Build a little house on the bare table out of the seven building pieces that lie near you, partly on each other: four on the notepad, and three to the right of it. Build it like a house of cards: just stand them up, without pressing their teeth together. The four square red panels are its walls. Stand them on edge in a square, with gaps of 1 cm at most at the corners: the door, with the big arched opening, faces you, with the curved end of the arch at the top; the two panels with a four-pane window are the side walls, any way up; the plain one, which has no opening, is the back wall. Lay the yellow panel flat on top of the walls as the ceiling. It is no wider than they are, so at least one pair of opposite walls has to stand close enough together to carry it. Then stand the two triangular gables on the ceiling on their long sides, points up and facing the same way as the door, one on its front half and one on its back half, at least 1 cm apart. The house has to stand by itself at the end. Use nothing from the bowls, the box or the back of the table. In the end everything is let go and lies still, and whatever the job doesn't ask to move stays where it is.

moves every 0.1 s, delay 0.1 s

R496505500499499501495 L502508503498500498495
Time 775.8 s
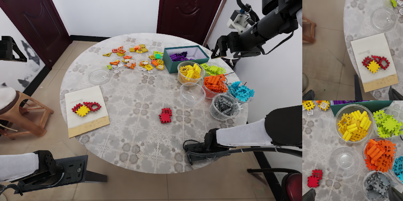C555 R574564347493588548599501512092 L398565320491586549599501517092

R492511500497499501495 L504515507496500497495
R486520499494499503494 L506523511493497495494
R481525499493499504494 L507527515492494494494
R474535499489501506494 L511535518490489491494
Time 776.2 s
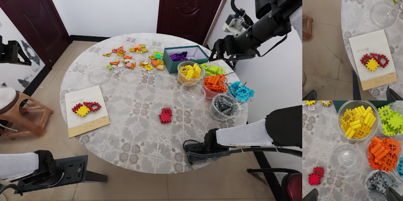C555 R571569347490590542599503515083 L400571321494590543598498518084

R467543498486502508494 L514540520488486490494
R460551494482503508494 L520550522484481489494
R455555490480504507494 L524556524481478489494
R453555485479505505494 L527555526480475491494
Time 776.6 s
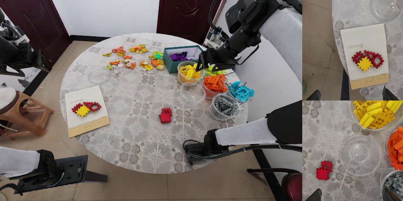C555 R561583345486595528598510516075 L406584327500596528595492529076

R453555481479507503494 L528551528481473494494
R454554476479508501494 L530552523480471499494
R455553472479508498500 L531551519479471502500
R458553468479509495500 L528546516481472506500
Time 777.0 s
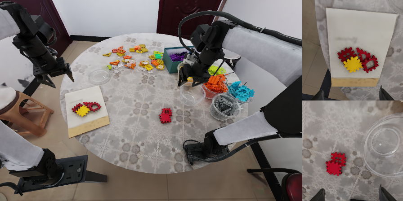C555 R545602339486599505598513513067 L417604334503600500586497551067

R460553466480509493500 L525543515483474508500
R467550467483509491500 L519534513488479509500
R472546470485509490500 L515528512492482509500
R480539477489508492500 L508517509497487506500
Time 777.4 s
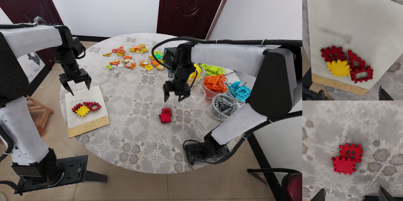C555 R532619328495599485599506509066 L426620337499598478572516567067

R485535482492507494500 L503510507500490504500
R493522491497507497500 L500503507502494503500
R496511498500506498500 L499502506501496502500
R498504500500504499500 L499502505
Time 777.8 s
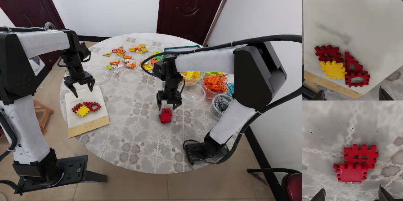C555 R528629324500598479600500504066 L428623337498597475565520573067

R499503500 L499502506
R499503500 L499502506
R499503500 L499502506
R499502500 L499501506
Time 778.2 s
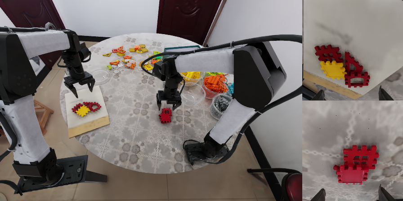C555 R528629324500598479600500502066 L428624337498597474564521574067

R499502500 L500499505
R499502500 L500498504
L500499502
hold
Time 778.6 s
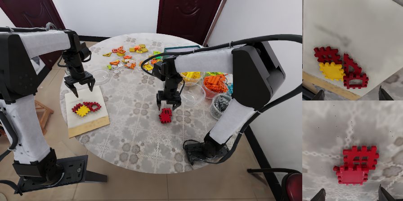C555 R528630324500598478600500501066 L427624338497597475564521574067

hold
hold
R500502498502501502500
R500504496504501503500
R501508493503501502500
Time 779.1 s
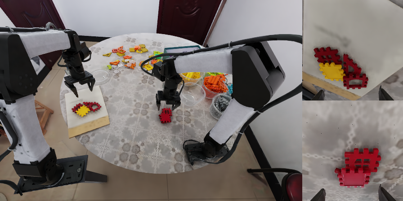C555 R528631324500598480600500500066 L427624338497597475564521574067

R501507494503501502500
R500503497502501502500
R502502497
R500502498
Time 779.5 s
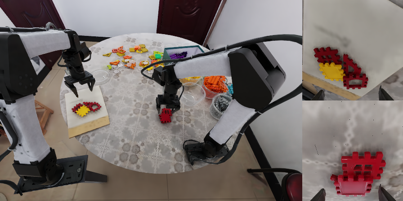C555 R528635322499598481600501500066 L427624338497597475564521574067

R501504498500500501500
R501504498
R501504498499500500500
R502506497
